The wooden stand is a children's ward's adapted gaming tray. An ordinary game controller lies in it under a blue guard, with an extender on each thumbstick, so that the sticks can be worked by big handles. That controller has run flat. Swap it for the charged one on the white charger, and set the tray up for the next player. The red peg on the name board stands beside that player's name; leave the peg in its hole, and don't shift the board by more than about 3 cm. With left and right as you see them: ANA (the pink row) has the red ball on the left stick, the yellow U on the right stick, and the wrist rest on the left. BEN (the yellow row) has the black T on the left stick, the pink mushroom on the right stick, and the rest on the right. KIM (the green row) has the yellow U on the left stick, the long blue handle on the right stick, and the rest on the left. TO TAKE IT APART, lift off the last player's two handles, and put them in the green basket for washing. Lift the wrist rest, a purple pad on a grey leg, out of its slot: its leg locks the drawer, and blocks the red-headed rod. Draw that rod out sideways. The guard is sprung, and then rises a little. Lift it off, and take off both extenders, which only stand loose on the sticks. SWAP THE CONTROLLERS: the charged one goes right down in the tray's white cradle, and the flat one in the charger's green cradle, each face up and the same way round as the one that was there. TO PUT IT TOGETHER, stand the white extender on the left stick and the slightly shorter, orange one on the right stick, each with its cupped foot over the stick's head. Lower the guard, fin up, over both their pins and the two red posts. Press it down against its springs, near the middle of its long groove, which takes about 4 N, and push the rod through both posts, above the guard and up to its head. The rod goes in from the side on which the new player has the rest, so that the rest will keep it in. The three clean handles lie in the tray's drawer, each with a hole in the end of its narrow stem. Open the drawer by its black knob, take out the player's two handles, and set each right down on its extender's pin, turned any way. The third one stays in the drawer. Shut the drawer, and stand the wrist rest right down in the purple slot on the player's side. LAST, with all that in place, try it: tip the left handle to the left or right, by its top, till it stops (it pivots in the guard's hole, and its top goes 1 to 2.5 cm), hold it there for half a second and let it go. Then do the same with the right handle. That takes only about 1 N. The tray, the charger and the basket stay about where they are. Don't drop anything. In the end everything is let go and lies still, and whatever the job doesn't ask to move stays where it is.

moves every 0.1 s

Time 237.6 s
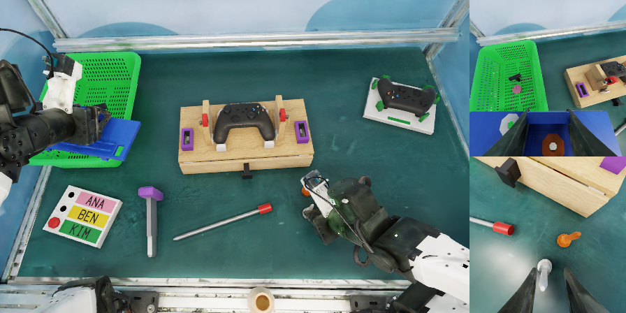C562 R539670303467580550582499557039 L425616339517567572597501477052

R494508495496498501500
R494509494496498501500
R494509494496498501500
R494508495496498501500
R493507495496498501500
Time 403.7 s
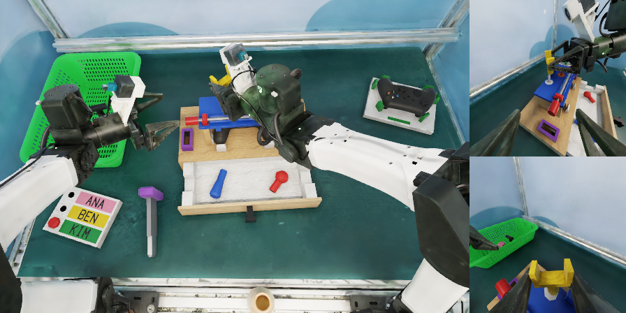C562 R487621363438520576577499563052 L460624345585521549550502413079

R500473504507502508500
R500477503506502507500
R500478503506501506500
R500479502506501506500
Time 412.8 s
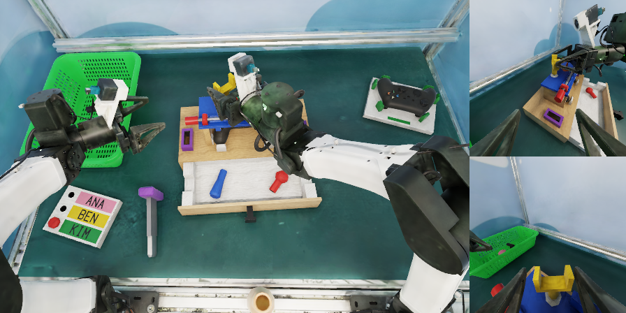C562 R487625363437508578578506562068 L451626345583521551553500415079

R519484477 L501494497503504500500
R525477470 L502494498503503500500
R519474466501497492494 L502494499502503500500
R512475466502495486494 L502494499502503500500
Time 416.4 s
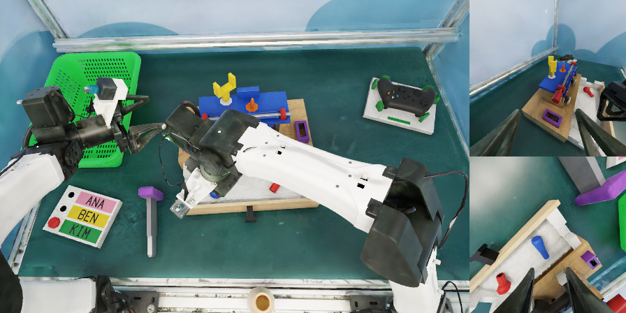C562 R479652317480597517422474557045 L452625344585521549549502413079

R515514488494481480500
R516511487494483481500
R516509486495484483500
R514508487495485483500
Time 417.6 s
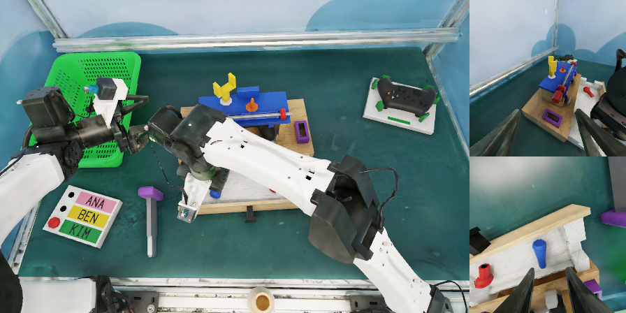C562 R477659318495599509406492534045 L452625344585521549549502413079

R518499485496496490500
R517500485496496490500
R517500485496496490500
R517500485496497490500
R517500485496497490500
R517500485496497490500
R517500485496497490500
R517499485496497490500
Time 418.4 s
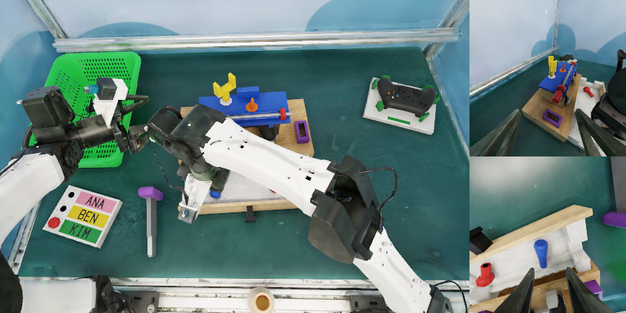C562 R478659318497600509406494533045 L452625344585521549549502413079

R516500487497497491500
R514500489497498492500
R514501491497498493500
R514501492497499493500
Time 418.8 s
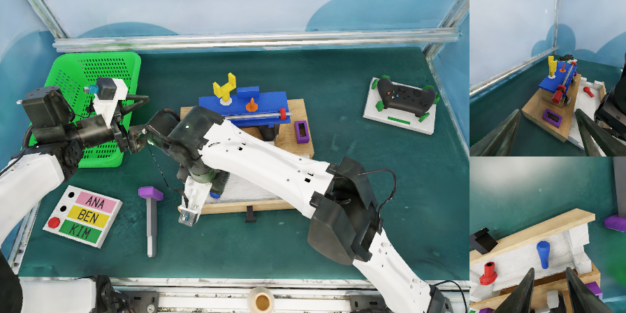C562 R478659316498600508405495532045 L452625344585521549549502413079

R513501492497499494500
R513501492497499494500
R513501492497499494500
R513501492497499494500
R513501492497499494500
R512501492497499494500
R510500494497499495500
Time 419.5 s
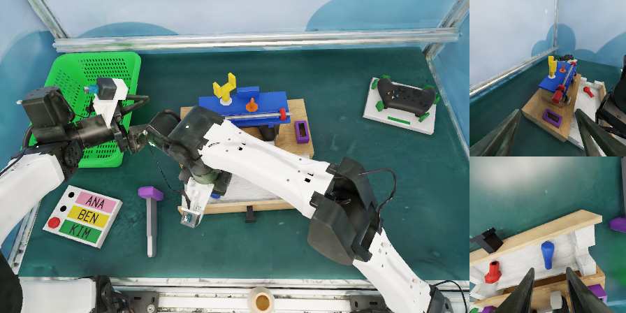C562 R480659315501600506405499532045 L452625344585521549549502413079

R507500496498499497500
R504500498
R502500499
R502500499
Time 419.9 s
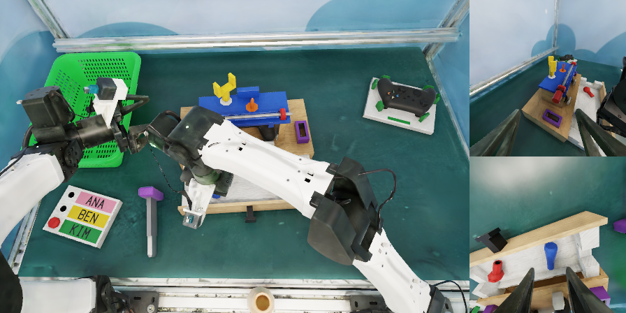C562 R481659315503600506405501531045 L452624344585521549549502413079

R502507501
R503515504
R502522506
R501525508
R498521509
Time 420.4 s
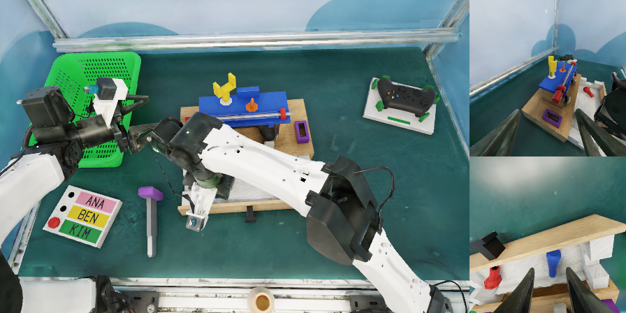C562 R482664314504600505405503530045 L452624344585521549549502413079

R498520509
R498518510
R499517510
R501516509
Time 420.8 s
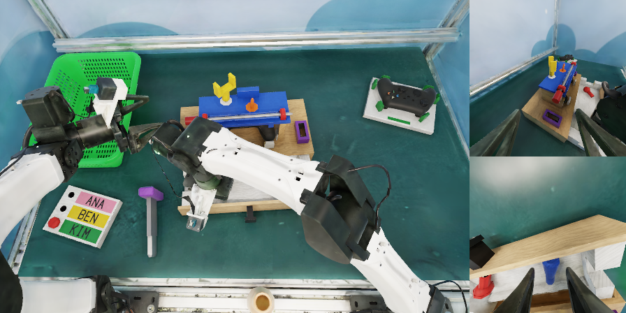C562 R481668315503600505404501529045 L452624344585521549549502413079

R502515508
R502515508
R502515508
R502515508
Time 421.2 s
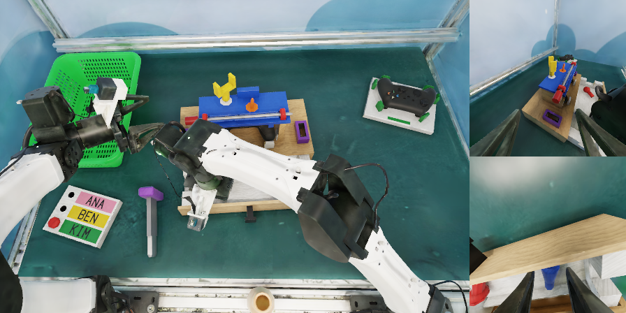C562 R481670316503600506404501529045 L452624344585521549549502413079

R503512507
R502510506
R503508505
R503507505
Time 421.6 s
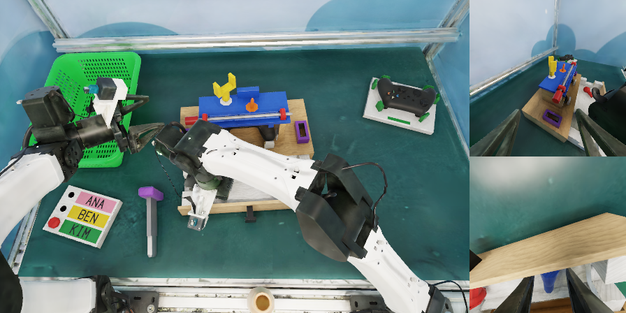C562 R480671317503600506404501529045 L452624344585521549549502413079

R504507504
R503507504
R503507505
R503506505
R503506505
R503506505
R503506505
R503506505
R503506504
R502504502
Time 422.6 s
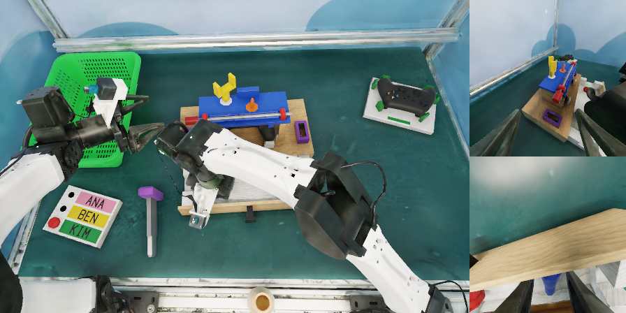C562 R481672318503600505405501530045 L452624344585521549549502413079

R501502500
hold
hold
R500501499500500500494
R500501499500500500494
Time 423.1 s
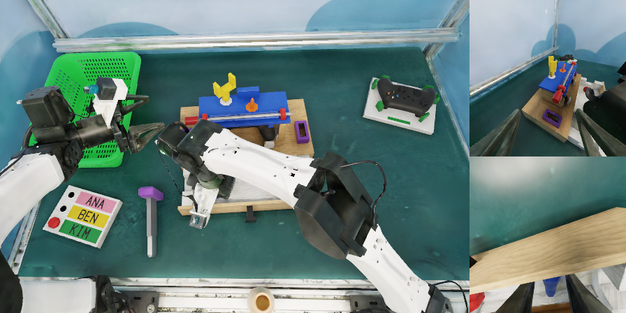C562 R482673318503600505405502530041 L452624344585521549549502413079

R500500500500500500488
R499499500500500500488
R499499500500500500488
R499499500500500500488
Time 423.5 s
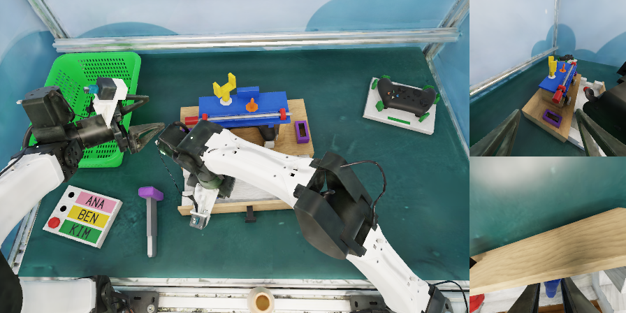C562 R482673318503600505405502530027 L452624344585521549549502413079

R499499500500500500488
R499499500500500500488
R499499500500500500494
R499499500500500500494
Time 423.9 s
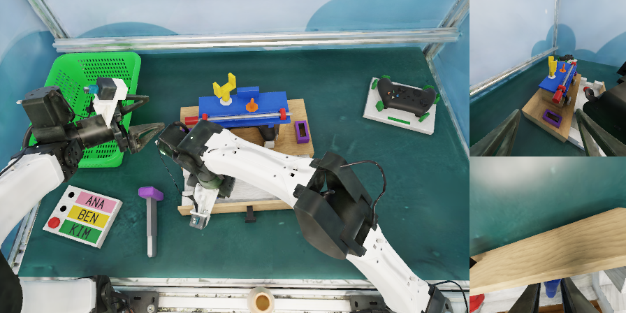C562 R482673318503600505405502530026 L452624344585521549549502413079

R499488499500500500494
R499477498500500500504
R499458494
R501444489
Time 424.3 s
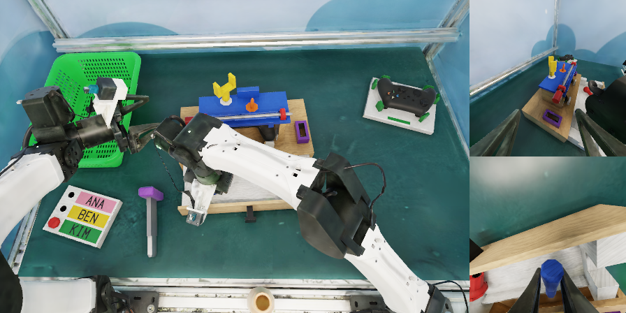C562 R480666319502600506405500530026 L452624344585521549549502413079

R506443491501507504500
R510448492501513507500
R512457495502519511500
R509455500504522516500
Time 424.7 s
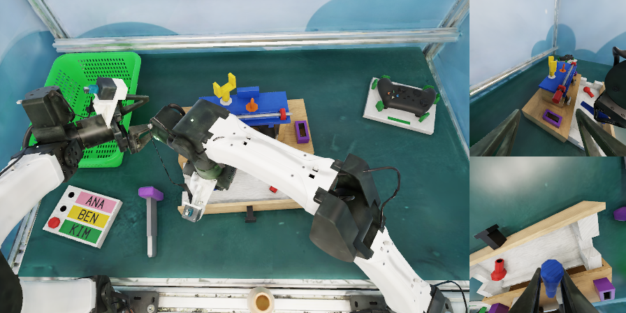C562 R483657317501600507408498540026 L452624344585521549549502413079

R503455504506523520500
R498457510507524522500
R496460512507525523500
R495461512507525524500
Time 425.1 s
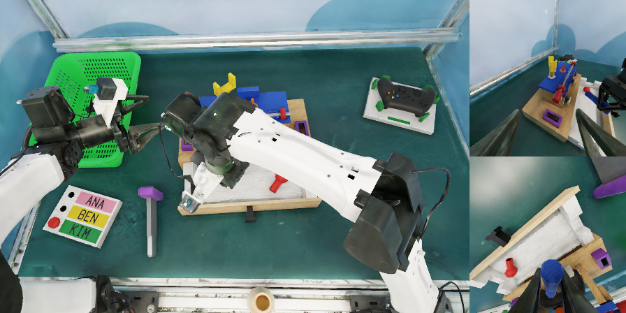C562 R486649318490599514420484558026 L452624344585521549549502413079

R495460512507525525500
R495458512508524526500
R494456513507524527500
R495456513507524527500
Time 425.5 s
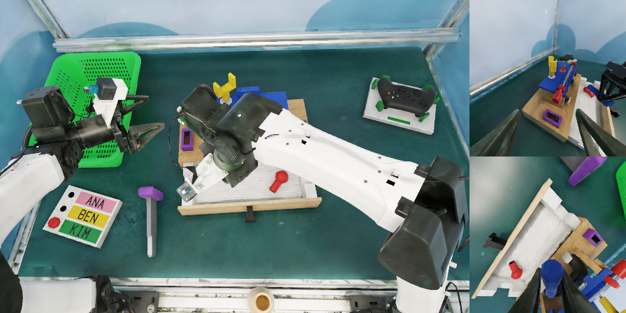C562 R488643320480595522439470573026 L452624344585521549549502413079

R494456514507524528500
R495457514506523529500
R495456514506523529500
R495454515507523530500
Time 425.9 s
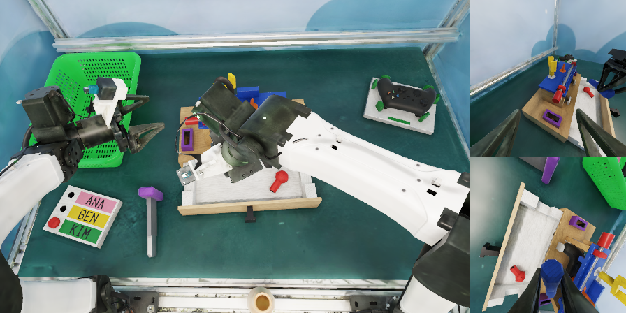C562 R489638323470590531462459583026 L452624344585521549549502413079

R495453516507522531500
R497454517507522531500
R498454521507522532500
R499455523507521533500
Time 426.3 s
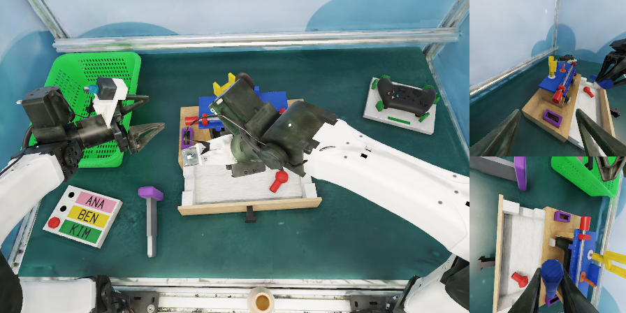C562 R491634325461583540488452587026 L452624344585521549549502413079

R499455525507520534500
R500454525507519535500
R499452526508518536500
R499451525508517536500
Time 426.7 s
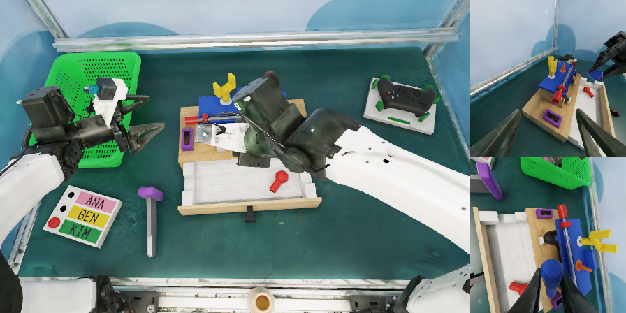C562 R495632332455574550516451586026 L452624344585521549549502413079

R498449525508516537500
R498448524509516537500
R499446524509515538500
R500445523509515538500
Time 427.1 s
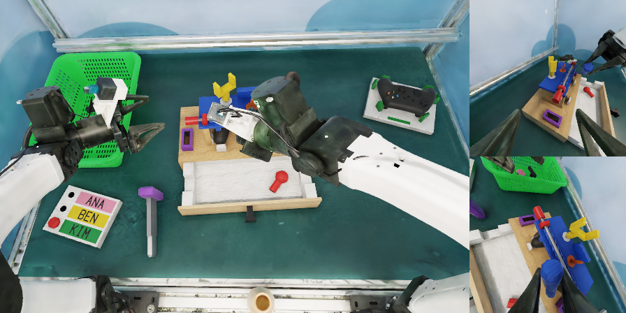C562 R498630338450563560540456580026 L452624344585521549549502413079

R502442524510514539500
R503441524510513540500
R504440523511511541500
R504438522511510541500
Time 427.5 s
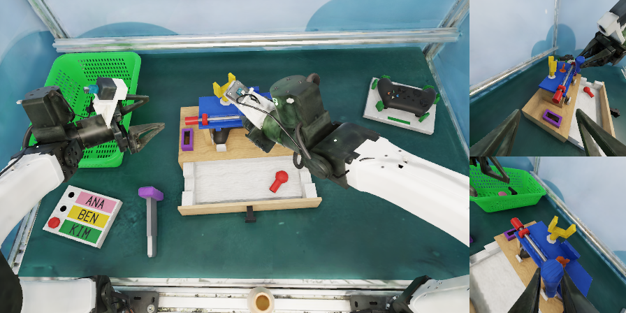C562 R501628345447549569562468572026 L452624344585521549549502413079

R504436521512509541500
R504434520513508542500
R505436519513508541500
R505440517513507538500
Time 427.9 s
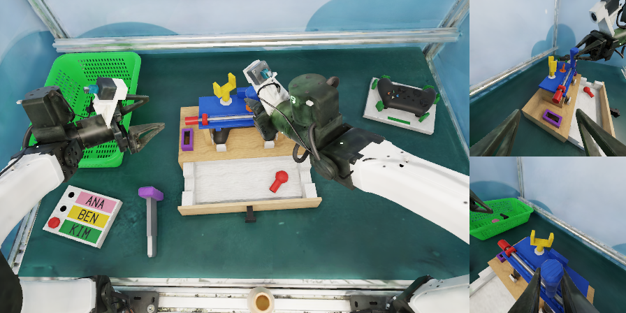C562 R504622352444532577577485562026 L452624344585521549549502413079

R503445513512505532500
R500457509511503525500
R499467506510501519500
R499474504510500515500
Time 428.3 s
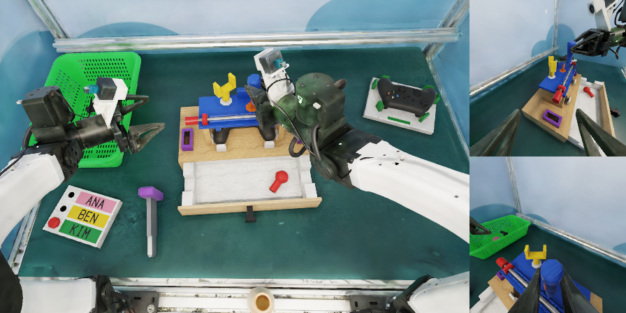C562 R504618355444521580581495558026 L452624344585521549549502413079

R499476504510500513500
R499476503510500513500
R499474503510500513500
R500472502510500512500
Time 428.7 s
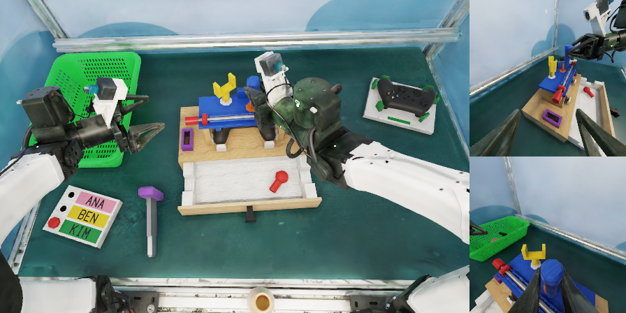C562 R504621357444520581582498557026 L452624344585521549549502413079

R500470501510500511500
R500470500509500510500
R500470500509500510500
R500470500510499510500
R500470499510499510500
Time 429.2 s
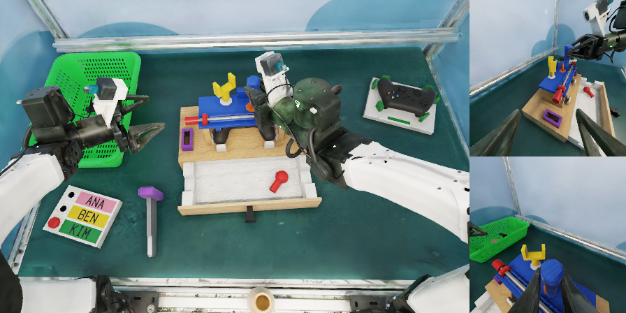C562 R504621357444519581582498557026 L452624344585521549549502413079

R500470499510499510500
R500470499509500509500
R500470499509500509500
R500470499509499509500
R500470499509499509500
R500470499509499509500
R500470499509500509500
R500470499509500509500
R500470499509499509500
R500470499509499509500
R500470499509499509500
R500470499509500509500
R500470499509500509500
R500470499509499509500
R500470499509499509500
R500470499509499509500
R500470499509500509500
R500470499509500509500
R500470499509499509500
R500470499509499509500
R500470499509499509500
R500470499509500509500
R500470499509500509500
R500470499509499509500
R500470499509499509500
R500470499509499509500
R500470499509500509500
R500470499509500509500
R500470499509499509500
R500470499509499509500
R500470499509499509500
R500470499509500509500
R500470499509500509500
R500470499509499509500
R500470499509499509500
R500470499509499509500
R500470499509500509500
R500470499509500509500
R500470499509499509500
R500470499509499509500
R500470499509499509500
R500470499509500509500
R500470499509500509500
R500470499509499509500
R500470499509499509500
R500470499509499509500
R500470499509500509500
R500470499509500509500
R500470499509499509500
R500470499509499509500
R500470499509499509500
R500470499509500509500
R500470499509500509500
R500470499509499509500
R500470499509499509500
R500470499509499509500
R500470499509500509500
R500470499509500509500
R500470499509499509500
R500470499509499509500
R500470499509499509500
R500470499509500509500
R500470499509500509500
R500470499509499509500
R500470499509499509500
R500470499509499509500
R500470499509500509500
R500470499509500509500
R500470499509499509500
R500470499509499509500
R501469498508499509500
R503468496507500509500
R502468496506500510500
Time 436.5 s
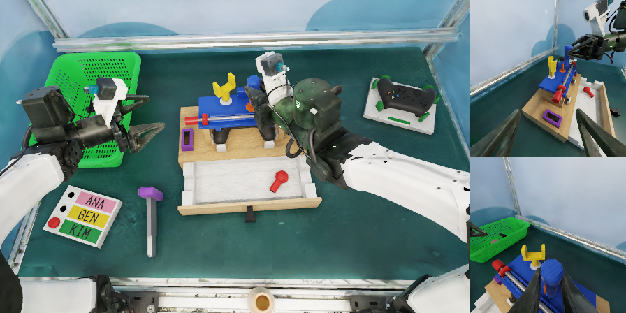C562 R504621357444519581582499557026 L452624344585521549549502413080

R502469496506500511500
R502468496506500511500
R502468496507500510500
R502468496507499509500
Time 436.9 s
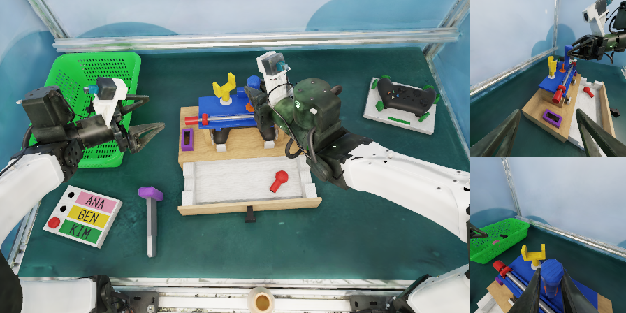C562 R504621357444519581582501557026 L452624344585521549549502413080

R502468496508499509500
R502468496508499509500
R502468497508500509500
R502467497508500509500
R502468496508499509500
R502467496508499508500
R502467496508499508500
R502468496508499508500
R502467497508499508500
R502467497508499508500
R502467497508499509500
R502466496509499509500
R502466496509499509500
R502466496509499509500
R502466496509499509500
R501466496509499509500
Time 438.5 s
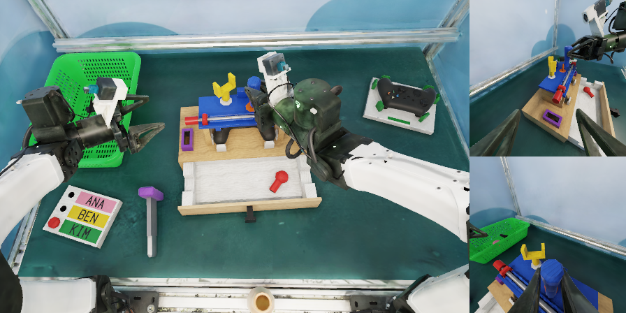C562 R504621357444519581582503557026 L452624344585521549549502413080

R501466497509499508500
R501467497509500508500
R501470498508500507500
R501472498508500506500
